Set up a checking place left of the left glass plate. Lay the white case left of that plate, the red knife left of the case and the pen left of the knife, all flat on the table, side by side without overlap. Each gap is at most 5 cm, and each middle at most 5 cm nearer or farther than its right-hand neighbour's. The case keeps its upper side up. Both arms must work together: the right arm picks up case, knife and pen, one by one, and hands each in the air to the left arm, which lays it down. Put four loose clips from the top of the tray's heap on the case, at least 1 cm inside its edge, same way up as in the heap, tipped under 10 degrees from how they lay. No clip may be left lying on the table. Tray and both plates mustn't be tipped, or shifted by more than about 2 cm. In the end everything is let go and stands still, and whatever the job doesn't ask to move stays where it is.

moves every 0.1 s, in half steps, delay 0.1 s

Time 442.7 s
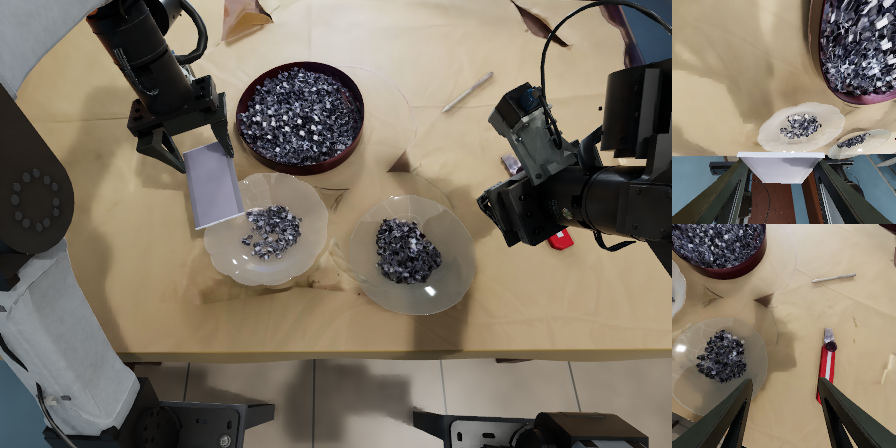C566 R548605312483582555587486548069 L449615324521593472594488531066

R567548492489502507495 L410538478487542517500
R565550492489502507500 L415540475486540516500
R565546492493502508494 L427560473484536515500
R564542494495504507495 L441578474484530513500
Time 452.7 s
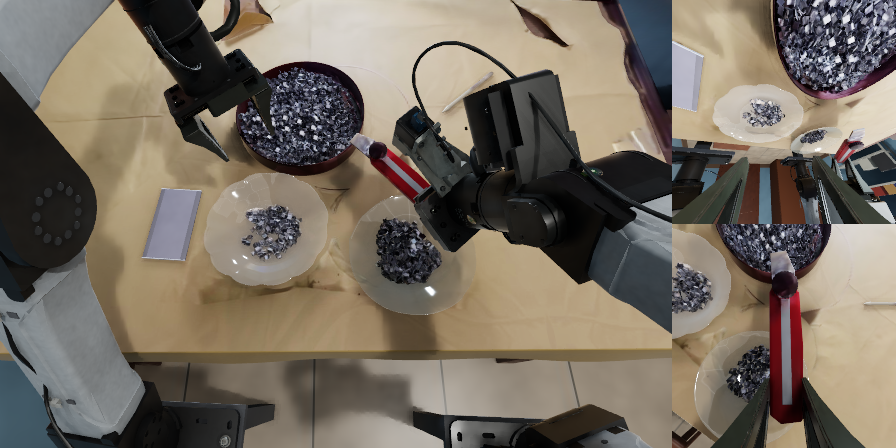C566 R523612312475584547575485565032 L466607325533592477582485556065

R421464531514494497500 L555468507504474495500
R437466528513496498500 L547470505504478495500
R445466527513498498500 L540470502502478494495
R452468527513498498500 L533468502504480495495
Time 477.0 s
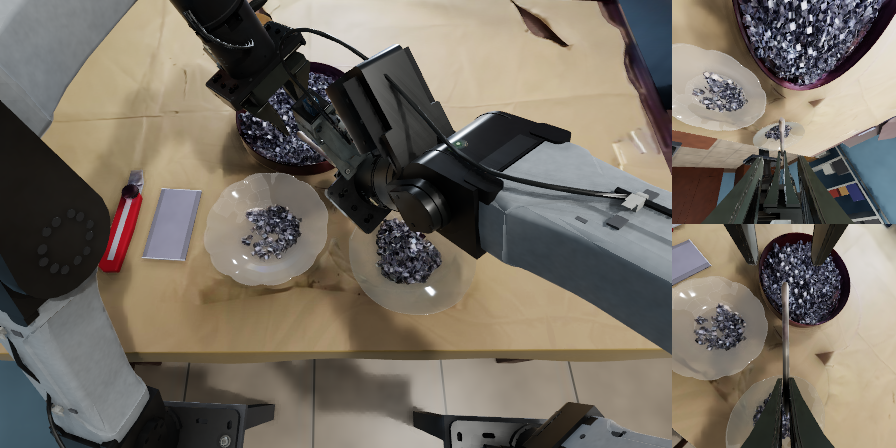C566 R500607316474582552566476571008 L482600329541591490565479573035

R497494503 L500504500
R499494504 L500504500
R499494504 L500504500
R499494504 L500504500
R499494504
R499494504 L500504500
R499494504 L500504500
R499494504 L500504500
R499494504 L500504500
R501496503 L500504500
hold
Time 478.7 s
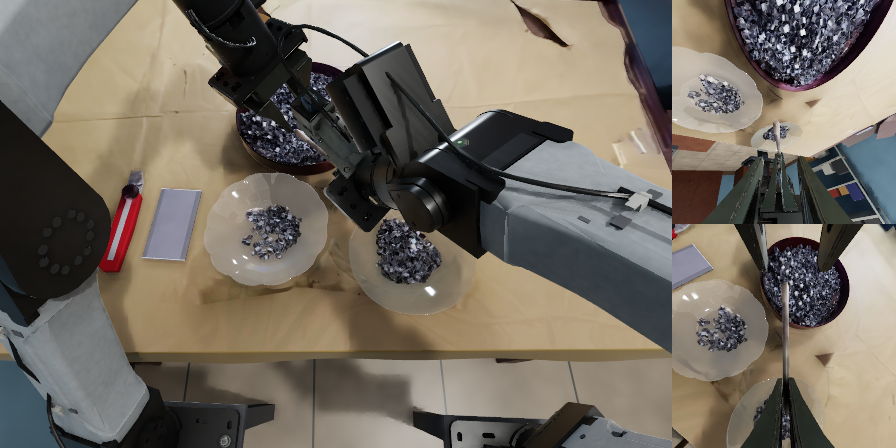C566 R499606316473581552566477571008 L483600330542591492565476572035

L507536481492498504500
L502530482492498504500
L501528485495498502500
L502528484
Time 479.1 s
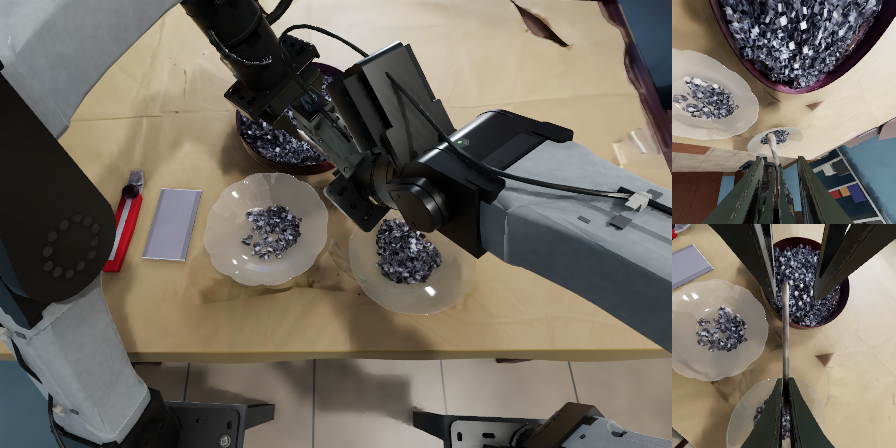C566 R499606316473581552566477571008 L485606330542591492565477572035

L502524484495498502500
L502520484
L502518484
L502520484
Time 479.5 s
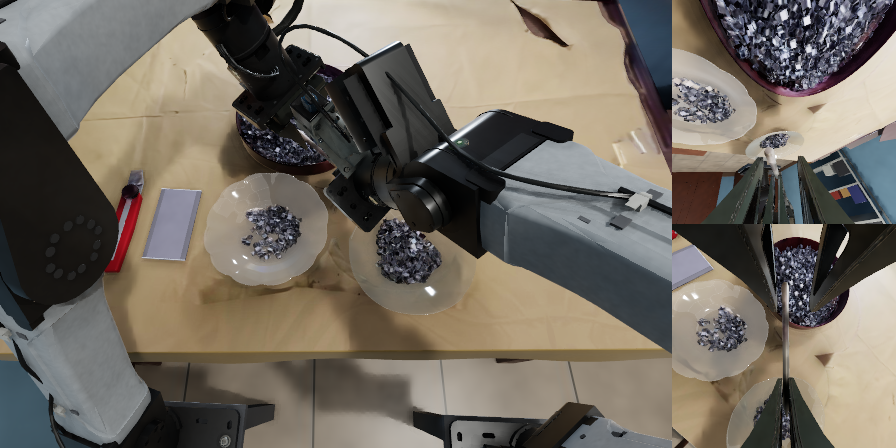C566 R499606316473581552566477571008 L487609330542591491565477573035

L499514485
L497508486
L495504485
L494504487
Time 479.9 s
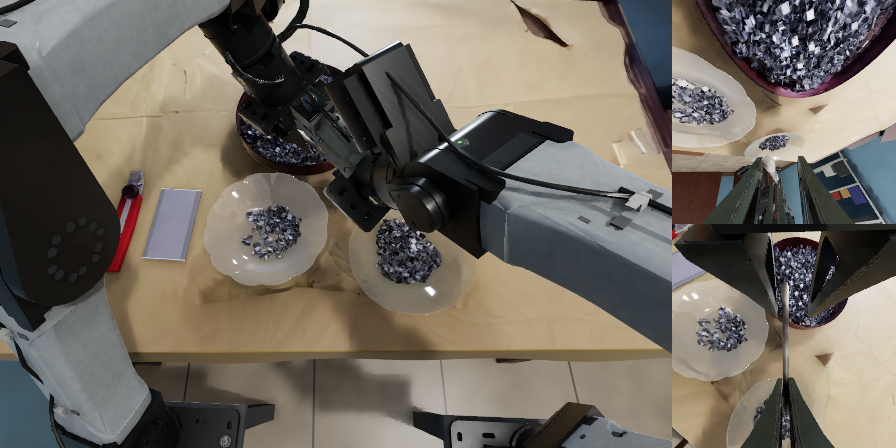C566 R499606316473581552566477571008 L487611329541591491565478573035

L495500490
L498494495
L497492497
L498490499504500501495
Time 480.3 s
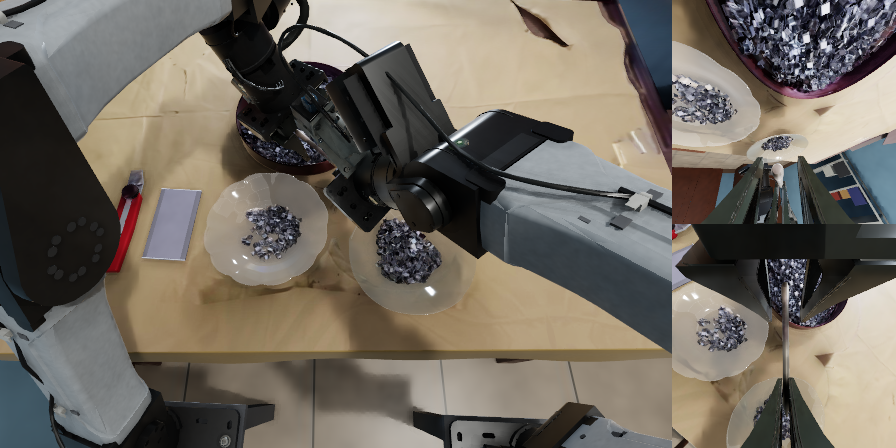C566 R499606316473581552566477571008 L487612328541591489565480574035

L498490499502500501495
L500494500502500501490
L500498500500500500490
L500498500500500500490
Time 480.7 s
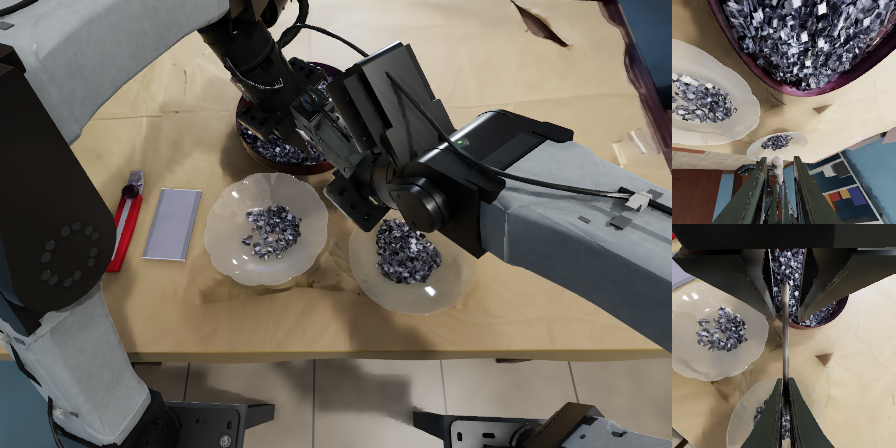C566 R499606316473581552566477571008 L487611328541591490565479573025

L500498500500500500490
L500498500500500500490
L500498500500500500492
L499498502500500500494
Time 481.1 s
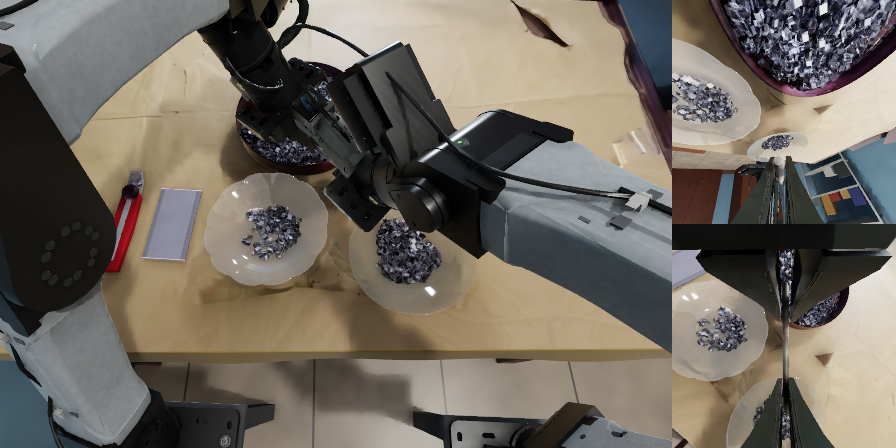C566 R499606316473581552566476571008 L487611327541591490565480574010

L501498503503500499495
L501498503503500499495
L501498503501500498495
L501500503500500500505
hold
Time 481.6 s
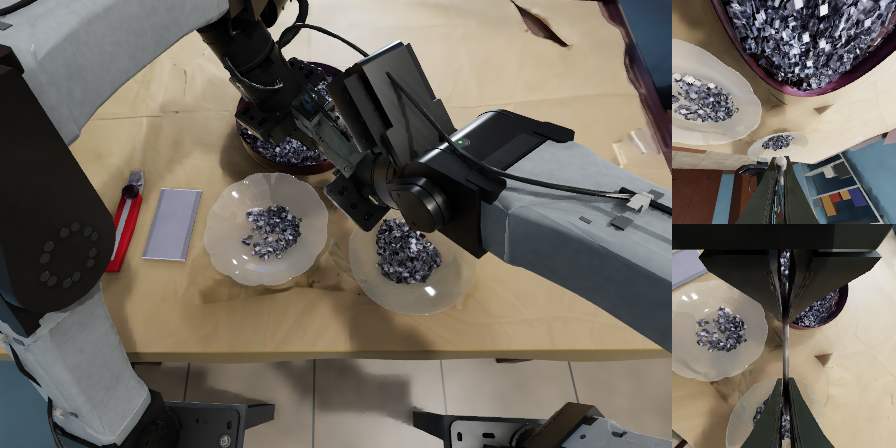C566 R499606316473581552566476571008 L487611327540591490565480574008

hold
hold
hold
R498502499498500499524
R498502499498500499524
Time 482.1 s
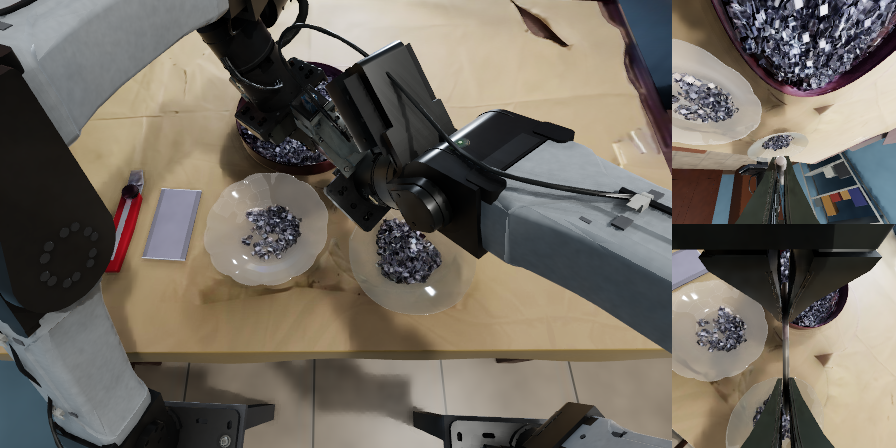C566 R499606316473581552566476571013 L487611327540591490565480574008

R500502500501500498514
hold
R503502503
R504502501
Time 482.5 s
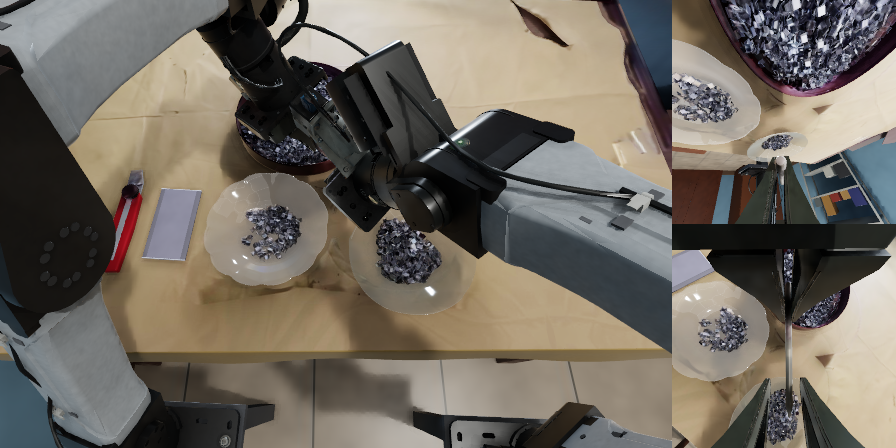C566 R499606316472581552566477571032 L487611328541591490565479573008

R513486488499504497500
R523472472498506499500
R526460471501508503500 L469506497497508501500
R523454479505508504500 L440510495497516503500
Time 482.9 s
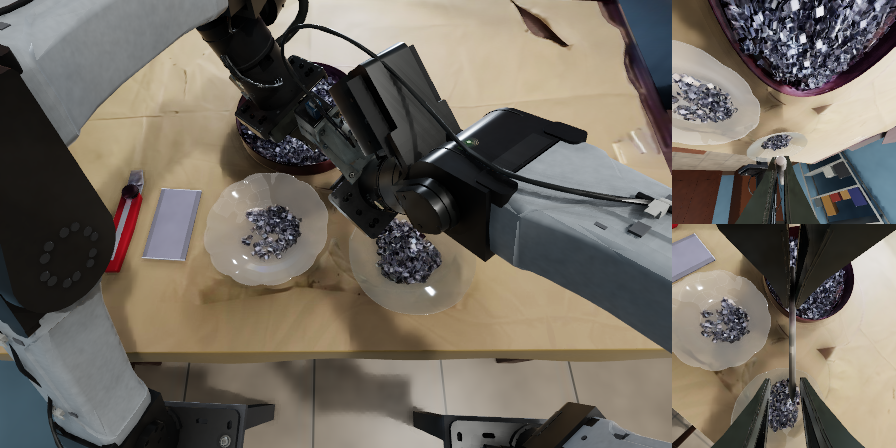C566 R502603313474582550566478572032 L487611328540591490565479573008

R523466479503510503500 L417512495497522503500
R517480487502508501500 L427512501499520502500
R520482492501510503500 L427516501501524504500
R526484493499512502500 L422518497499528504500
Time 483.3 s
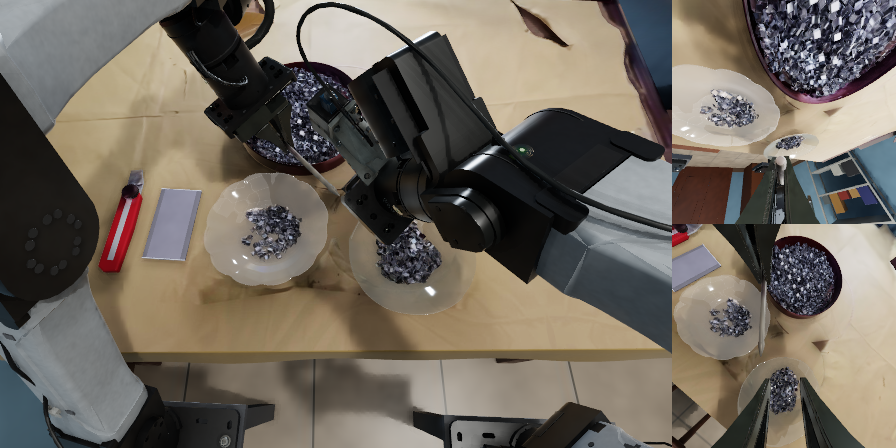C566 R504599310474582551568478570032 L477611327539591486570481569008

R532480493499514502500 L408522496496530505500
R527482497501512503500 L425524500496524505500
R532482505501516503500 L426526498498526506500
R540486508499518502500 L421524494496528505500
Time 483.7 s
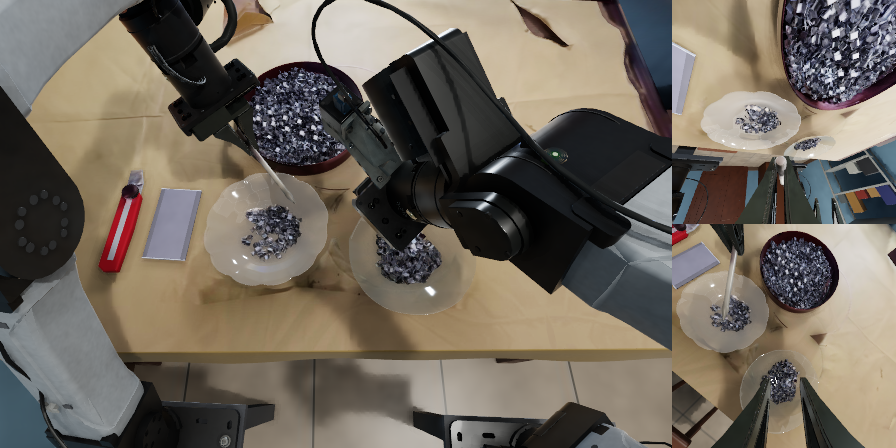C566 R507597308475583551569479569032 L465612326535592481577483561008

R545486510499520502500 L407524493496530505500
R535486509501516503500 L422522497497524503500
R535486509501516504500 L423522495496526505500
R539488510499518504500 L420522492496528505500
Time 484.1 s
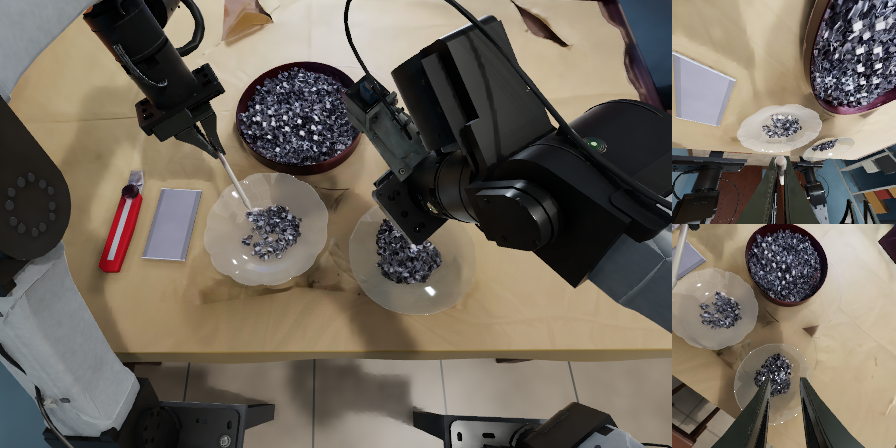C566 R514596309479583551574479564032 L453613325530592476585485551008

R545486510497518503500 L405524493495530507500
R533488508499514504500 L422522493494524504500
R533488508501514504500 L422522493496526505500
R536488507498514506500 L418522491496528505500
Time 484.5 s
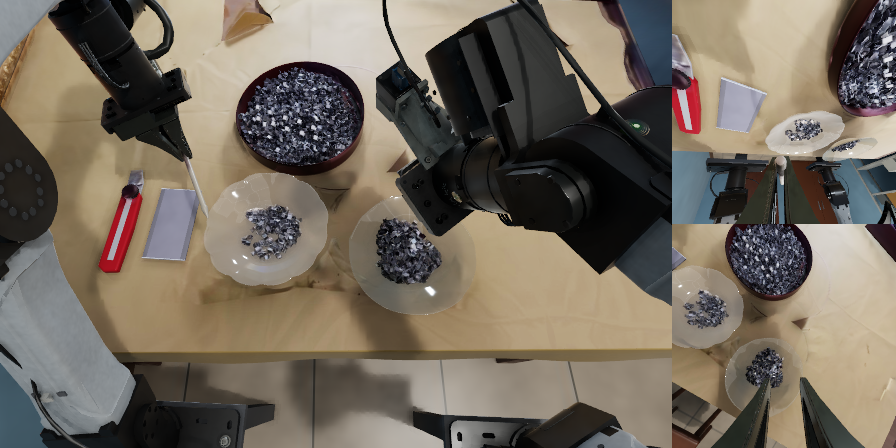C566 R520595310483584552579480558032 L442614325526593473589488543008

R541490509498516506500 L404522488497530508500
R530490507498512506500 L423522489496524505500
R528490504498512506500 L421522488495526507500
R532488505498512506500 L417522489495528507500
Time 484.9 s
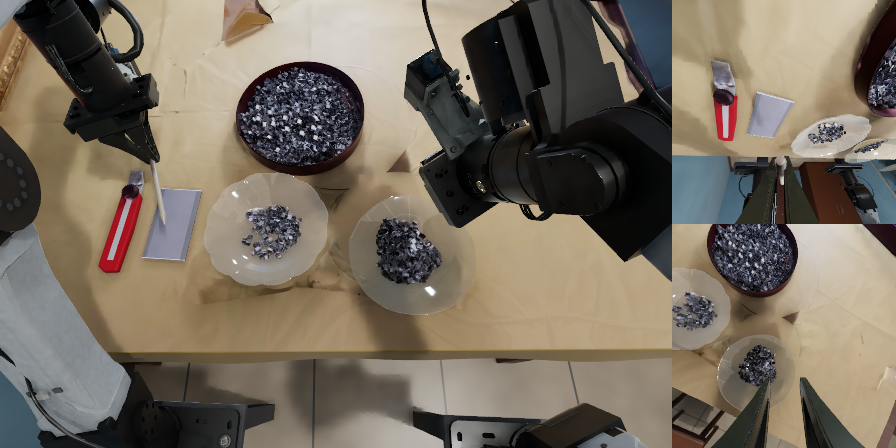C566 R526595312486585551583482553032 L430615325520594472594490533008

R540488508498514506500 L403522486495528507500
R530490507501510504500 L422520486493524506500
R530490507501510504500 L422522486493526506500
R535490504499510504500 L419524487493528506500
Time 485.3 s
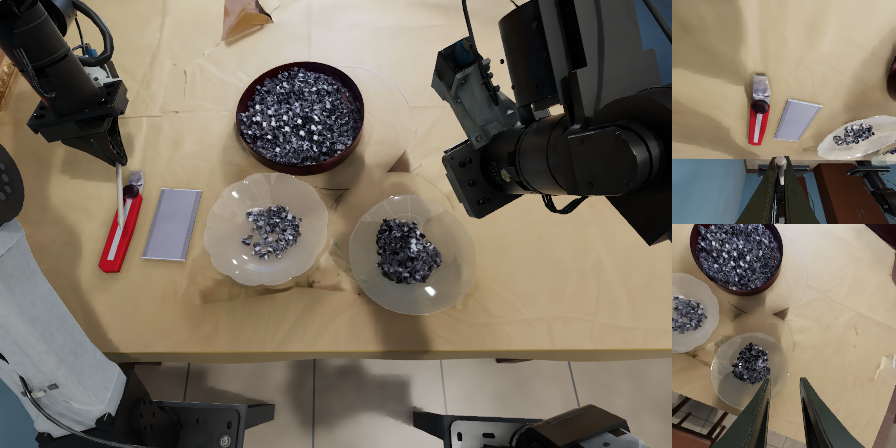C566 R532594313489585551587484546032 L417616325512595471598494521008

R542490507499514504500 L406526485492530505500
R528490506501508504500 L424524487492522505500
R534490506499510504500 L436544487490524503500
R540490506497512503500 L446562491487524502500
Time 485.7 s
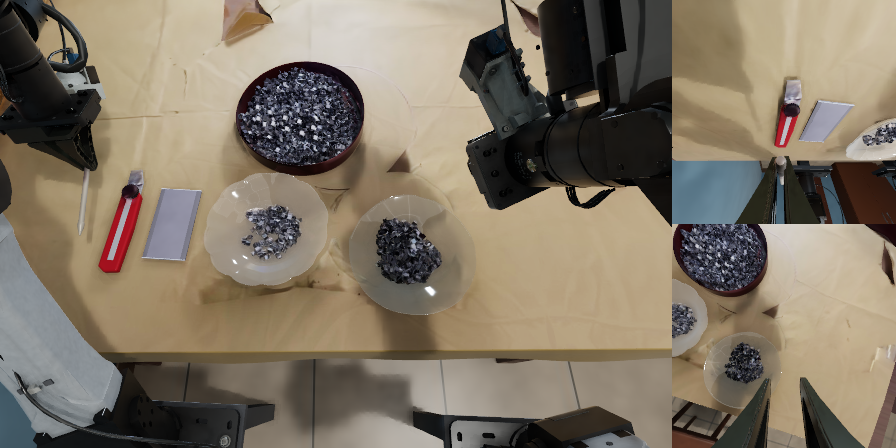C566 R538593314492586550590485540032 L406618324506595469599497511008

R541490509499512504500 L452566487485522501500
R531496507499508504500 L464570482485516499500
R524500505497506503500 L476564483489512500500
R520502503497506503500 L489562477488508498500
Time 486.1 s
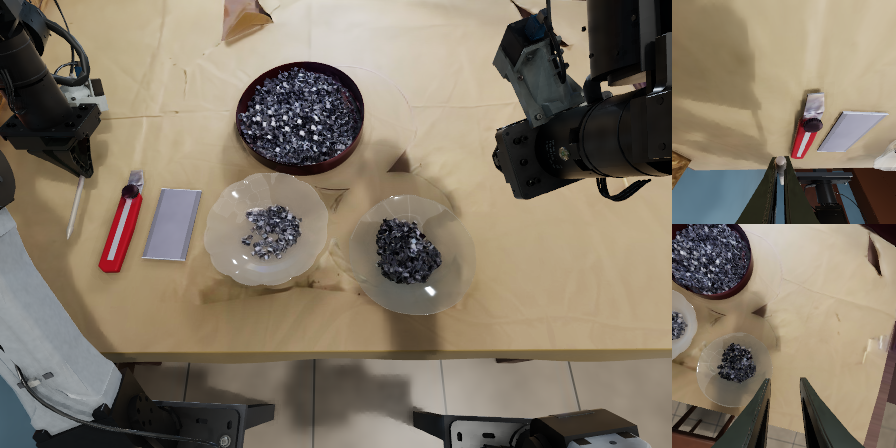C566 R544591315494586551593486534032 L401625325502595468600499503008

R518502504497504503500 L494560475486506497500
R516504504495504502500 L497556473486506497500
R511504504 L496550475487504495500
R509506503 L496548475487504495500
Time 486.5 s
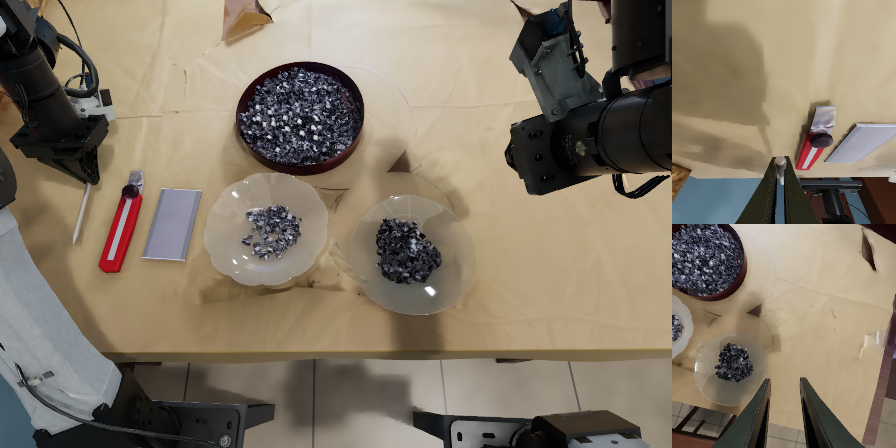C566 R547590316495586551594487531032 L401631325500595468600500500008

R509506503497502503500 L498546476489504496500
R509508503 L499546474488504498500
R509506503497504503500 L499546474486504497500
R508506503 L499538474487504495500
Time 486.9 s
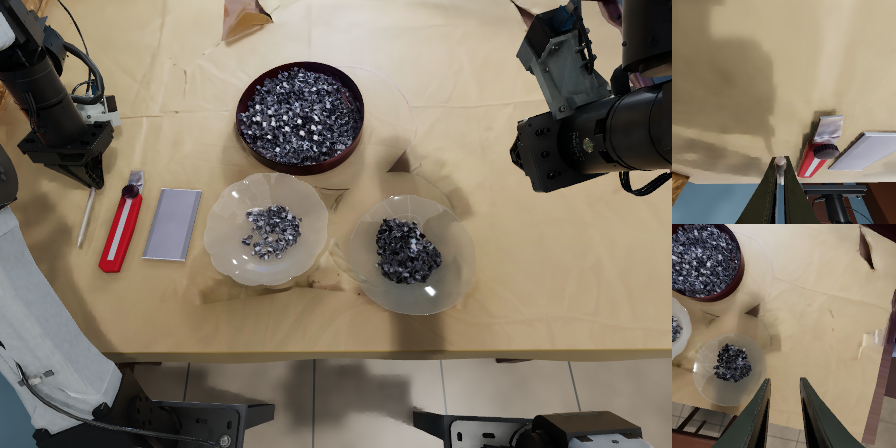C566 R549590316495586551595488530032 L400634325499595468600500499008

R505506504 L499534474489502496500
R503508503 L500530477489502496500
R504508501 L500528477489502496500
R502508501 L500526477489502496500
